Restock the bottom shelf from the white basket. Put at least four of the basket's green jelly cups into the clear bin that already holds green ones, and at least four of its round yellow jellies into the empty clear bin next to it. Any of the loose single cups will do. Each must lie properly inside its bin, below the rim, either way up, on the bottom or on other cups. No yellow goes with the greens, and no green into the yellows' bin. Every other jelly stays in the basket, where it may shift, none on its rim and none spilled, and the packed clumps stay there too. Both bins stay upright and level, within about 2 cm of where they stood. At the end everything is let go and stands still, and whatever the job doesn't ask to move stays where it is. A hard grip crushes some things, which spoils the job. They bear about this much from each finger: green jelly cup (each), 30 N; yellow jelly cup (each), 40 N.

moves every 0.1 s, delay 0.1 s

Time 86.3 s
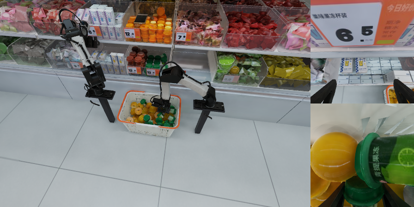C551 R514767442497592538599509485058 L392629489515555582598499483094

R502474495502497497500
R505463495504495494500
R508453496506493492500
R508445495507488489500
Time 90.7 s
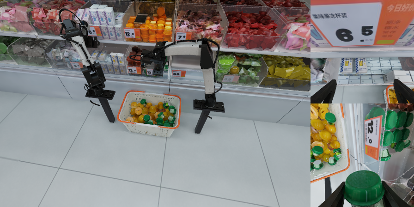C551 R506663451504586552517449584058 L392629489515555582598499483094

R502496501
R502496501
R502496500
R502496500
R502496500
R502496500
R502496500
R502497500
R501497500
R501497500
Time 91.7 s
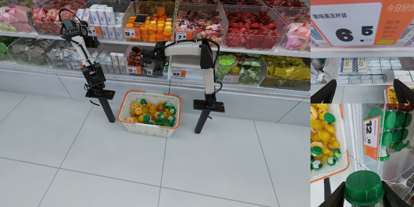C551 R506663452504585552517448584058 L392629489515555582598499483094

R501497500
R502497500
R502498500
R502498499
R503493511506500498500
R505488524512499496500
R507484536516500494500
R508482545518501493500
R505486538515501495500
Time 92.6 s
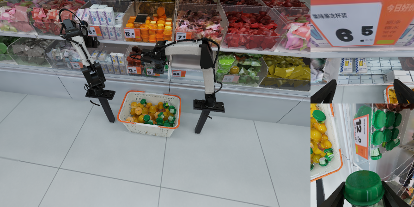C551 R508659458507579560515439578058 L392629489515555582598499483094

R504490539516502495500
R502494541517502494500
R501497539516502494500
R503506543516504492500
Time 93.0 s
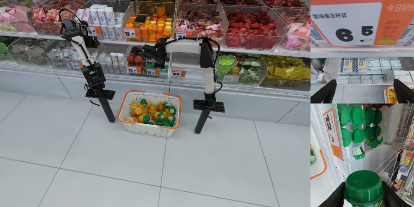C551 R511655467511571570514429569058 L392629489515555582598499483094

R504516544516505490500
R505526547517508490500
R506533549517509489500
R507533548516510492500
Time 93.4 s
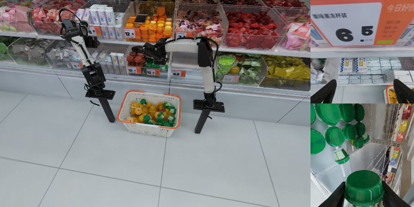C551 R514654481520556580514417554058 L392629489515555582598499483094

R507529547516511495500
R506523542516512500500
R505519538516512503500
R503521532515513507500
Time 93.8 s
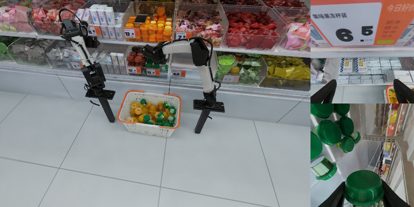C551 R516658493530545584516411542058 L392629489515555582598499483094

R501523528515513510500
R500531526513513513500
R499534526511512515500
R498537524505510518500
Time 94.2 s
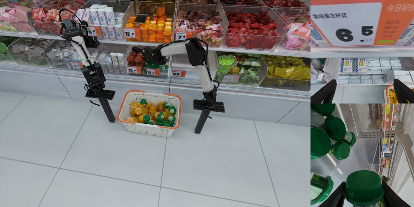C551 R518663501537537585525408530058 L392629489515555582598499483094

R496537521500507518500
R495532516498504516500
R495533513496503514500
R495535511496502512500
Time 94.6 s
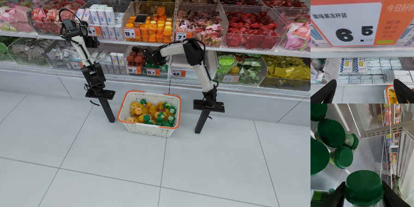C551 R519669507539540583539411524058 L392629489515555582598499483094

R496534509496502510500
R498534508495502510500
R499533506495501509500
R499533506495501509500
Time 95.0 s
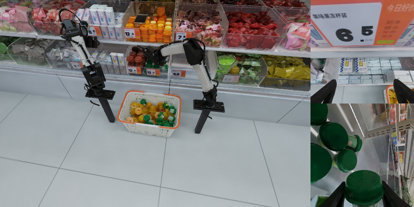C551 R519672509537545581547415526058 L392629489515555582598499483094

R500532506495501510500
R503530507495502511500
R506528508495503510500
R507523509496503509500
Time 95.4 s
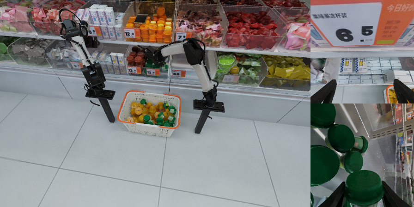C551 R518675509533550580551419529058 L392629489515555582598499483094

R506520510498503507514
R506518512500504505509
R507517512500504504500
R507517512500504504500
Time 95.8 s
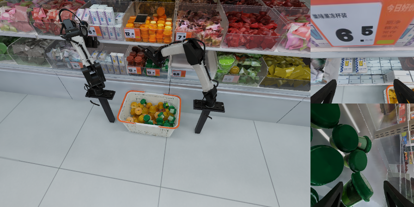C551 R517676508531552579553421531069 L392629489515555582598499483094

R507517512500504504500
R507517512500504504500
R507517512500504504500
R507516512500504504500
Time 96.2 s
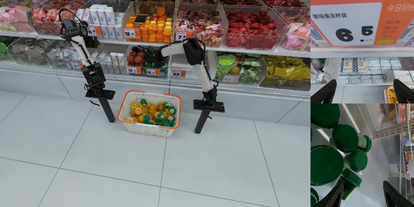C551 R517676508531552580554421530068 L392629489515555582598499483094

R507515511500503503500
R509513508499503501500
R509509507
R500508498
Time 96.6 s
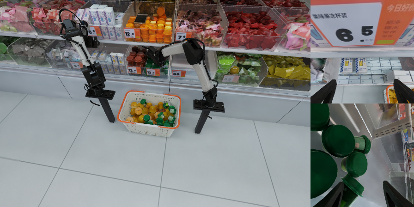C551 R519679513533552579558423526068 L392629489515555582598499483094

R496508492497498498500
R496508492497498498500
R496508492497498498500
R496508492497498498500
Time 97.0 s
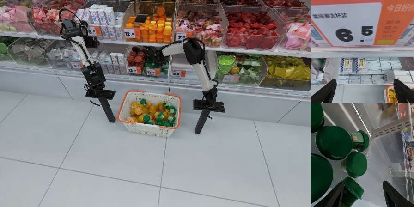C551 R520679514533552579559424525068 L392629489515555582598499483094

R496508492497498498500
R496507492497498498500
R496507492497498497500
R497507493497498497500
R497507493498498497500
R497506493498498497500
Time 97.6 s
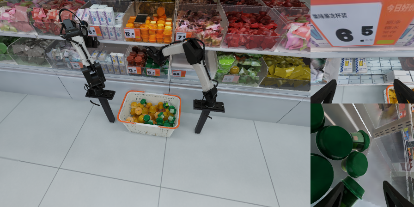C551 R520679514533552579560424525068 L392629489515555582598499483094

R497506493498498497500
R497506493498498497500
R497506493498498497500
R497506493498498497500
R497506493498498497500
R498506493498498497500
R499505494498498497500
R501505489498498489500
R504505484497497481500
R503500483499497478500
R502495484500497478500
R502492486501497479500
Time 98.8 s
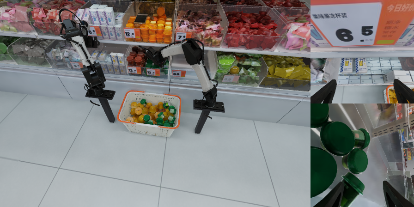C551 R520679511536548580553419525067 L392629489515555582598499483094

R501489488501497479500
R499482487501496479500
R498475485502495480500
R498464481501492480500
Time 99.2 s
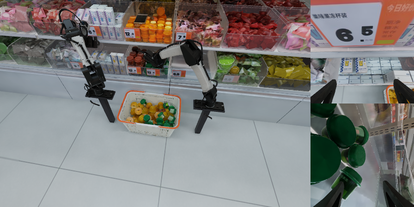C551 R519677507540542581541412525067 L392629489515555582598499483094

R498454478500490481500
R497456474494487484500
R498459471489485487500
R498463469487485491500
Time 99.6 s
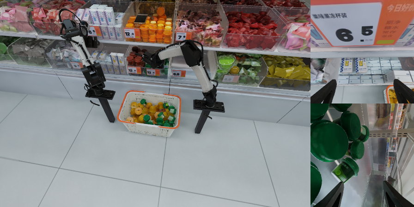C551 R518673502539540583523409533067 L392629489515555582598499483094

R499472467485486492500
R498477459484487495500
R497479453484488498500
R499481462488491499500
